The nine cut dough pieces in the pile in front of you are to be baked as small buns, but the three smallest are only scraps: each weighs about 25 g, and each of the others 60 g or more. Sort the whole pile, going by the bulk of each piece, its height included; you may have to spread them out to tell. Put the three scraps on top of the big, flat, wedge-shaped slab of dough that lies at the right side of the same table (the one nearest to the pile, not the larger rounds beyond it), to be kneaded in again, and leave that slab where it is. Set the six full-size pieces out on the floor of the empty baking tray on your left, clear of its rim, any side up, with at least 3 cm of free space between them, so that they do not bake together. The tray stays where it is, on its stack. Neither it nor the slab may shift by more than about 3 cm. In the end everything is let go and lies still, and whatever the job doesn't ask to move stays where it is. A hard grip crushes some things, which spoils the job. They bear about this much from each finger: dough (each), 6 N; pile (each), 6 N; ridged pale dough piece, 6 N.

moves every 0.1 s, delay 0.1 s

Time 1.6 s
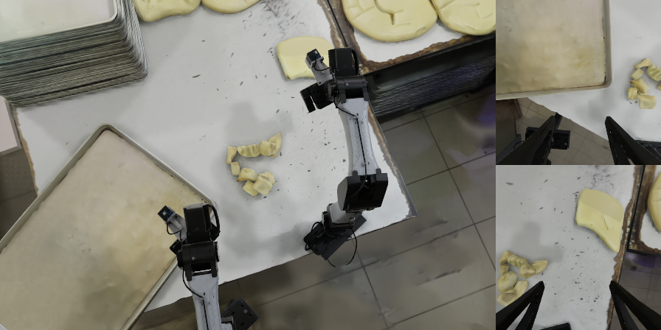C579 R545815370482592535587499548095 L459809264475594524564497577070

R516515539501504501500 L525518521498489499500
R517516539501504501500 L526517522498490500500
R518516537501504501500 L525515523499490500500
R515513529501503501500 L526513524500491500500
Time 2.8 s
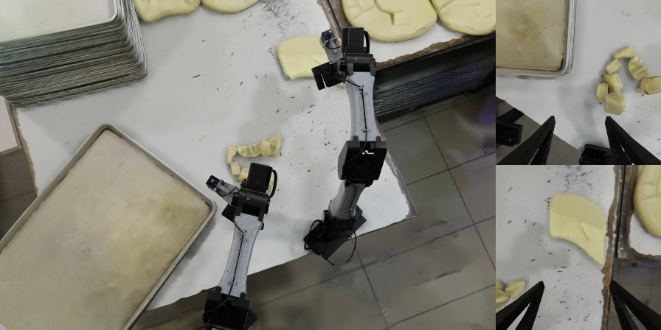C579 R555825389486593535592499540095 L489827288478596516550497587070

R501501503 L530517518496493498500
R500502502 L527517514495493498500
L524516510495494499500
L519514505494495499500
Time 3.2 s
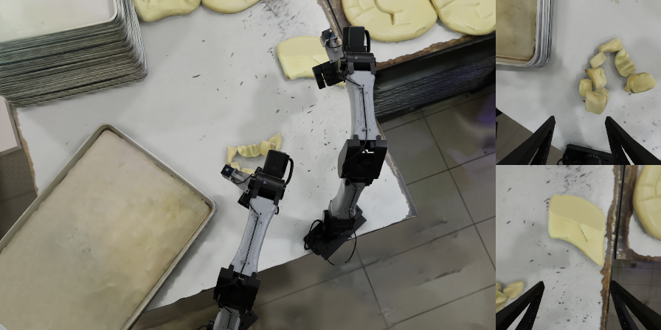C579 R556825389486593535592499540095 L499832297480597515545495589070

L511509499495496500500
L508508498495496500500
L507508498494497501500
L509509500495497501500
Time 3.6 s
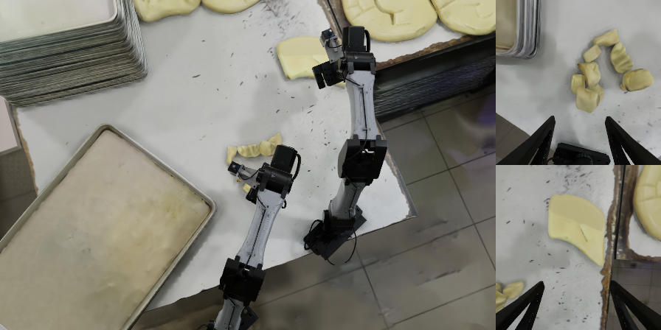C579 R556825389486593535591499540095 L504834300482597514542495591070

L508510498494498501500
L506510495494498501500
L505508496494498501500
L503507495495498501500
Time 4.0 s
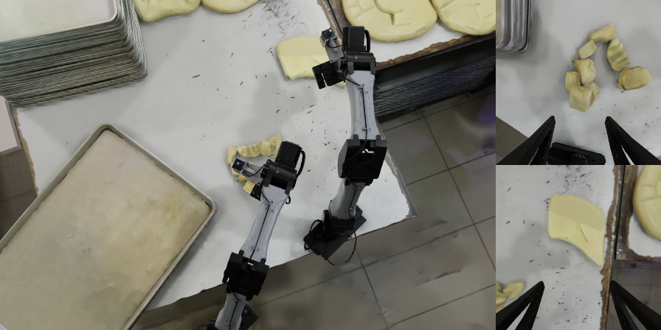C579 R556825389486592535591499540095 L507835303482597514541495591070

L504507495495498501500
L504508494494499501500
L503507495494499501500
L501507493494499502500
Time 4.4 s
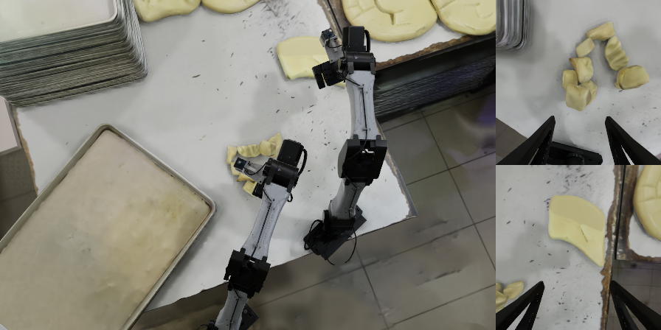C579 R555825389486592535591499540095 L509836304483598513540494592070

L499506491495499502500
L499505491495499502500
L499505491495500502500
L499505491495500502500
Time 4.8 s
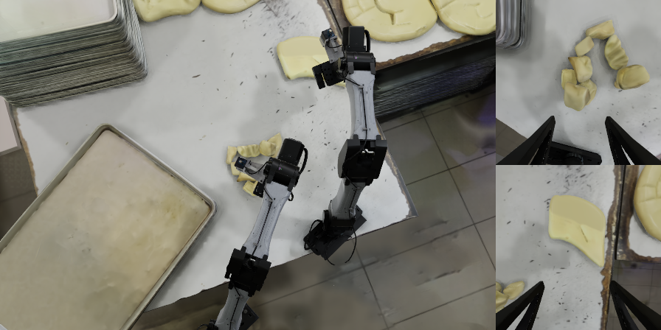C579 R555825389486592535591499540095 L509836304483598513539495592070

L499505492495500502500
L499504495497500501500
L499502498
hold
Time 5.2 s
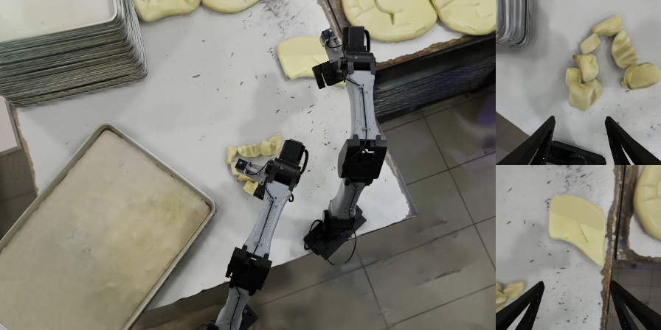C579 R555825389486592535591499540095 L509838302481598509539499592070

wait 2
L498506502
L496513504
L494521505
L495524505
L494522507
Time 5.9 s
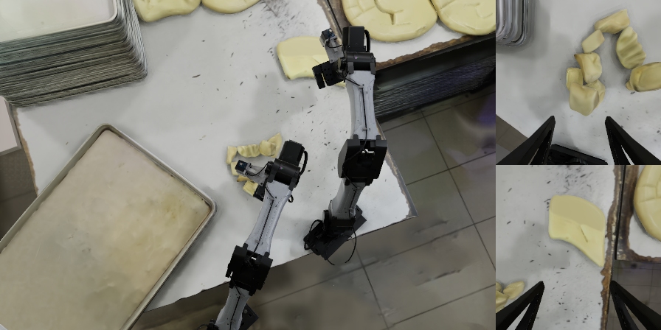C579 R555825389486592535591499540095 L508842302481598507539501592070

L495514509
L495511509
L495510508
L495512505
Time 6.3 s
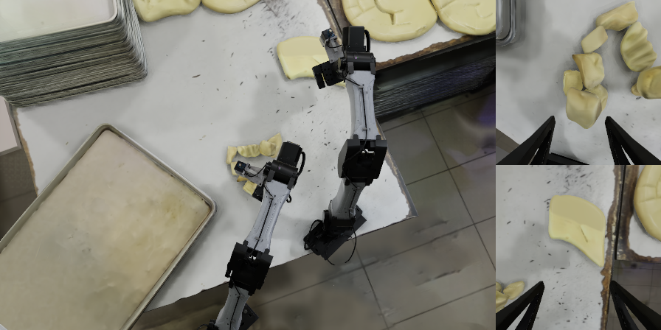C579 R555825389486592535591499540095 L508846302481598508539500592070

L495510505
L495509506
L494510505
L494512504
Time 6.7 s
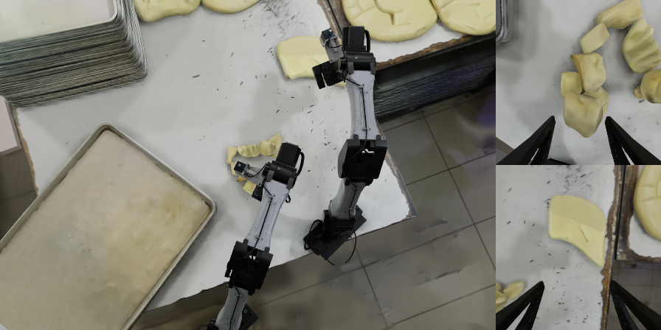C579 R555825389486592535591499540095 L507849303481598508539500592070

L494510503
L496506504
L496504504
L496504503
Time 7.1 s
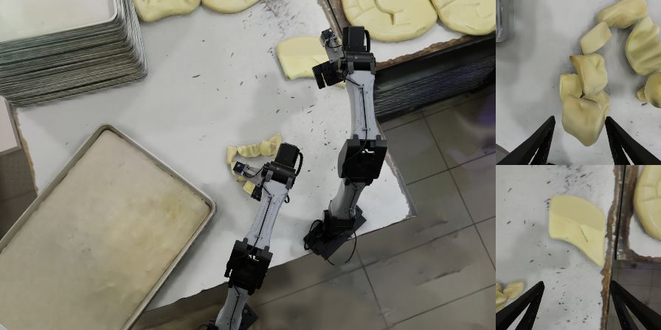C579 R555825389486592535591499540095 L507851303481598509539499592070

L496504503
L496504502
L496504502
L497503501
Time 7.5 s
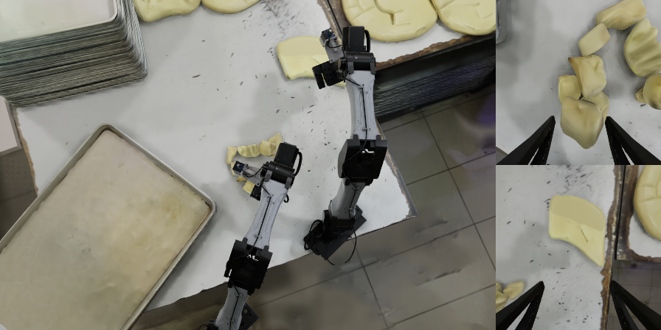C579 R555825389486592535591499540095 L506851304482598509540499592070

hold
hold
hold
hold
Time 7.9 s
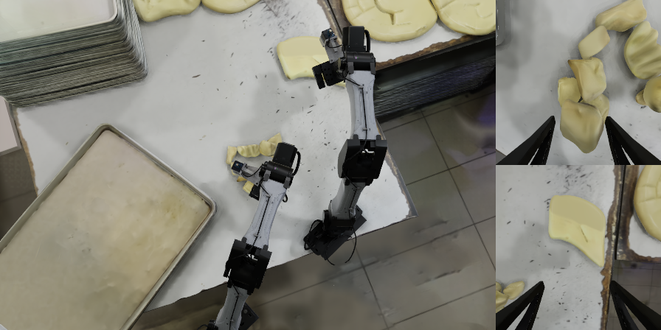C579 R555825389486592535591499540095 L506851304482598509540499592070

L500501499499500501495
L500501499499500501495
L500500499499500501495
L500498499500500500495
L500497500500500500495
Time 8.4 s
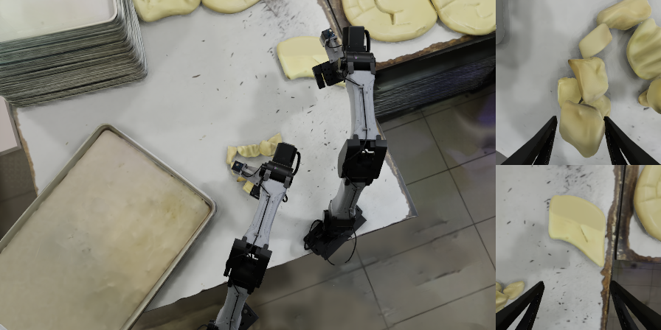C579 R555825389486592535591499540095 L506852304482598509540500592064

L500497500
L500497500
L500497500
L500498500
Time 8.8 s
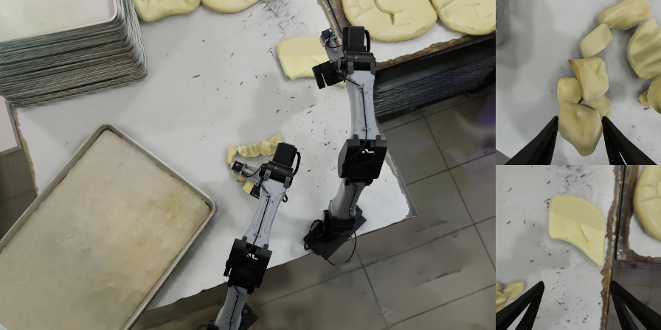C579 R555825389486592535591499540095 L506852304481598508540500592060

L501498501
hold
hold
hold
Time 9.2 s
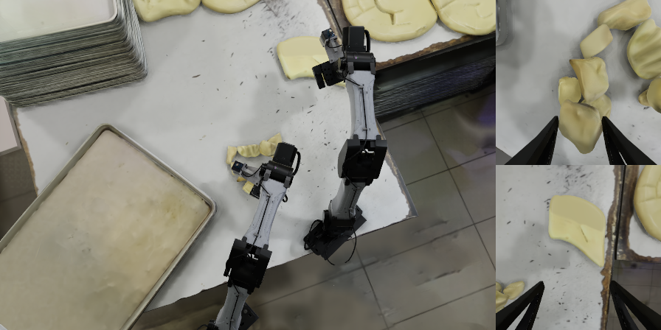C579 R555825389486592535591499540095 L506852304481598508540500592060

hold
L501500501501500500505
L500500501501500500505
L500500501501500500496
L500500501501500500493
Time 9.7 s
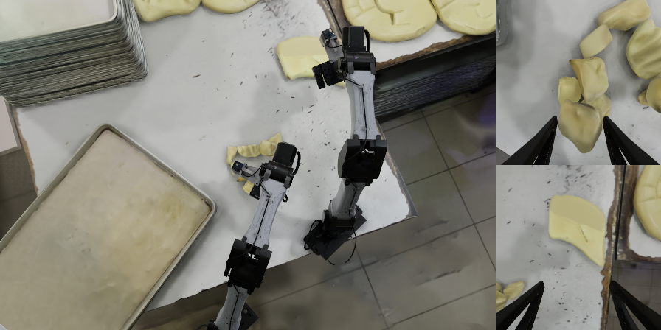C579 R555825389486592535591499540095 L506852304481598508540500592063

hold
hold
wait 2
L500500500500500500505
L500500500500500500505
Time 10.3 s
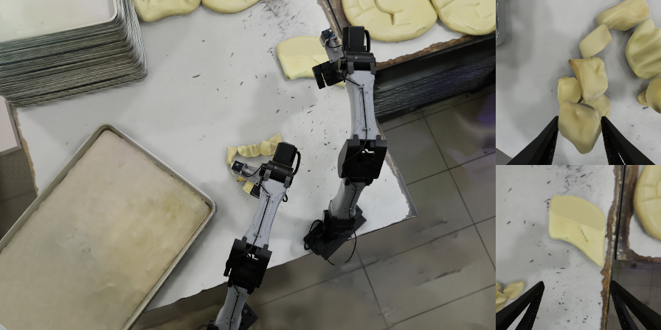C579 R555825389486592535591499540095 L506852304482598508540500592059

L500499500500500500496
L499499499500500500493
hold
hold
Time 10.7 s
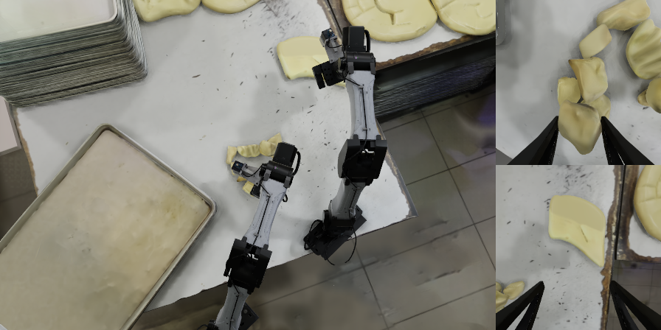C579 R555825390486592535591499540095 L506852304482598508540500592057

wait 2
L500499500500500500505
L500499500500500500505
L500499500500500500496
L500499500500500500494
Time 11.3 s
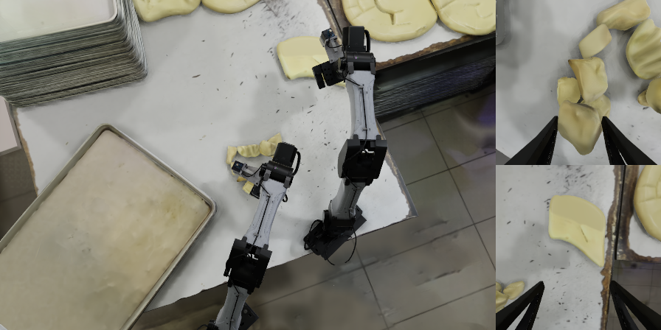C579 R555825390486592535591499540095 L506852304482598509540500592060

hold
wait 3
L500492500
L500485500
L500467497
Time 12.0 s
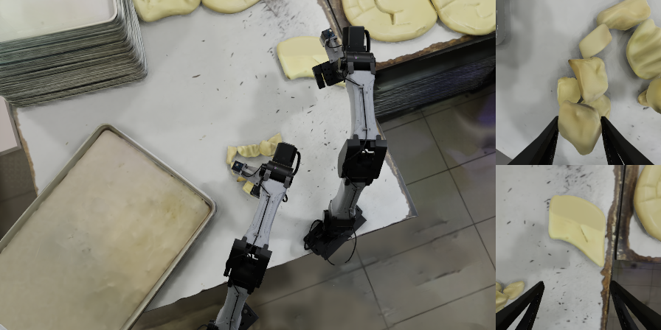C579 R555825390486592535591499540095 L506852304481598508540500592057

L499451495
L498448491
L496451486
L495464484
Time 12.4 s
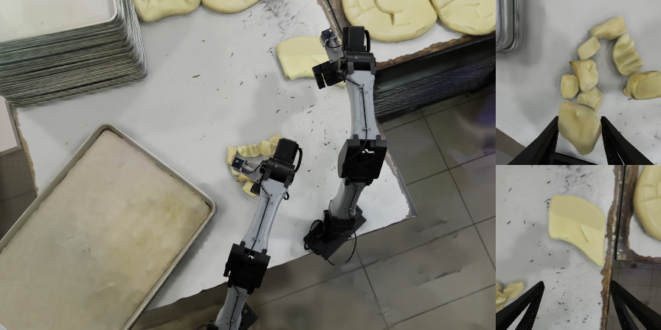C579 R555825390486592535591499540095 L506841304482598510540498592057

L496474487
L497483492
L499488495
L500489498
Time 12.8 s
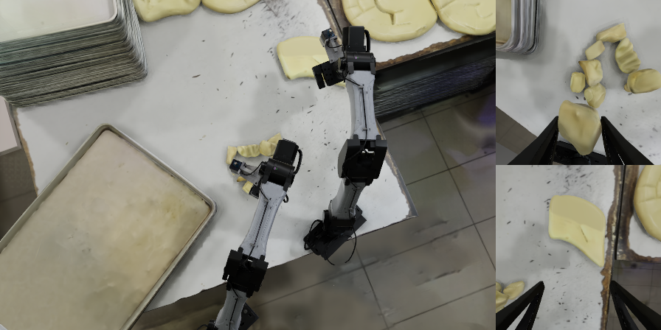C579 R555825390485592535591499540095 L505836301481598507540501592057

L500489499
L500489500
L500489500
L500490500
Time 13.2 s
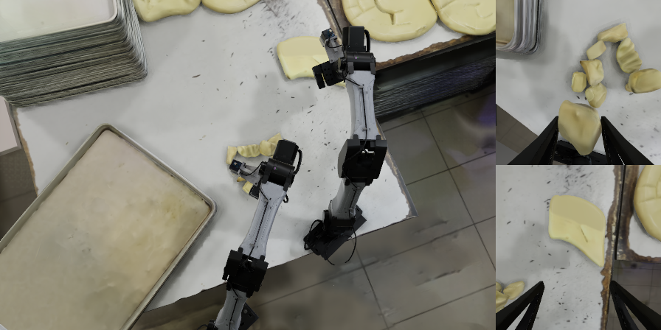C579 R555825390485592535591499540095 L505835301481598507540501592057

L500492500
L500495500
L500498500
hold
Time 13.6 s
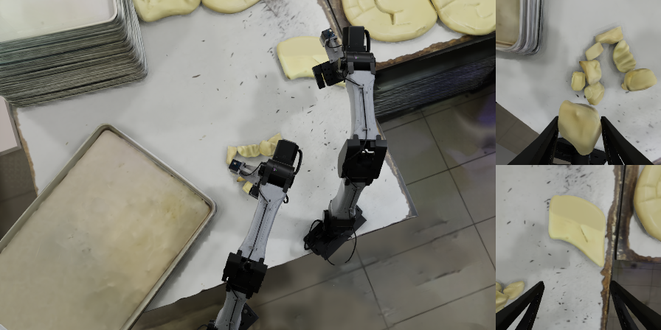C579 R555825390485592535591499540095 L505833301482598509540500592057

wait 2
L493501497
L486501495
L473502490
L462502489
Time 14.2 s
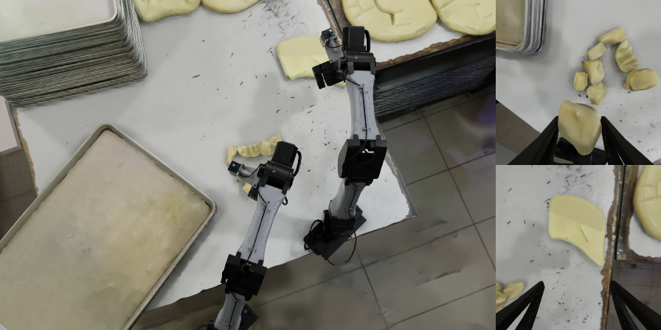C579 R555825390485592535591499540095 L503832299481598508540500592057

L458503490
L459503491
L461504492
L462506492
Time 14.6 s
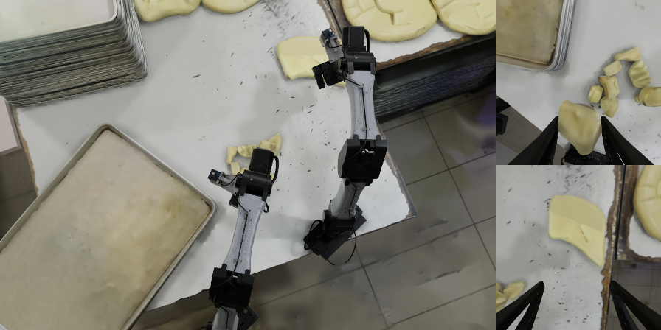C579 R555825390485592535591499540095 L489831293481598507537500593057

L461506492
L461506491501503499500
L462506491501503499500
L462506491501503499500
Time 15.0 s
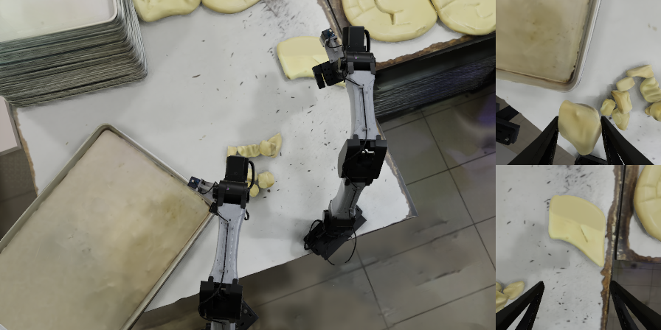C579 R555825390485592535591499540095 L474831287481598507537500593057

L462506491501504499500
L463507490500504499500
L462507490500504499500
L461507490500504499500
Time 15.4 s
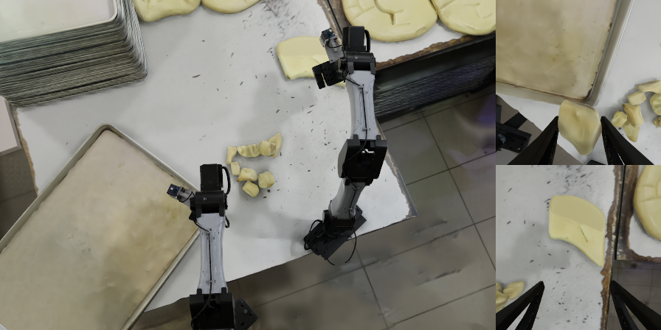C579 R555825390485592535591499540095 L462831283480598507536500593057

L462507490500504498500
L462507490501504498500
L462507490501504499500
L463507490501505499500
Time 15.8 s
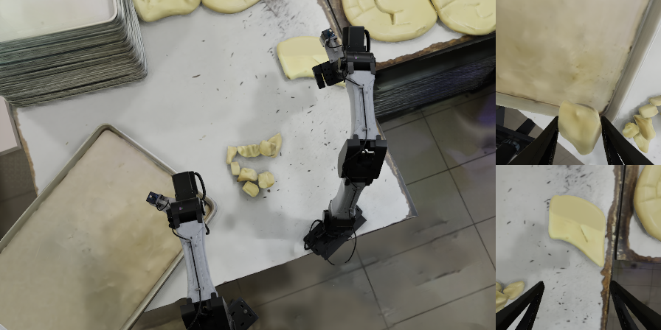C579 R555825390485592535591499540095 L449831277481598506536501593057

L462507491501505499500
L461507490501505499500
L462508491501505499500
L462508490501505499500
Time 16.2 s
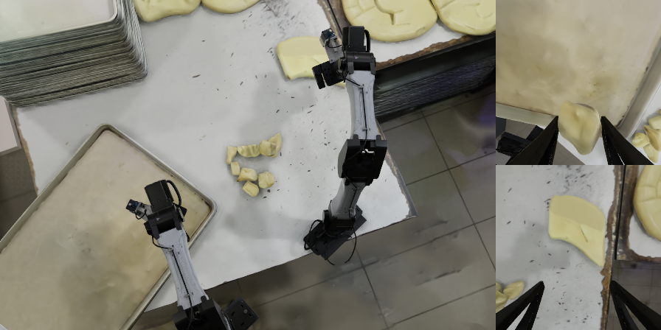C579 R555825390485592535591499540095 L436832272481598506536501593057

L461508491501505498500
L461508492501504498500
L460508493501504499500
L458509495502505499500
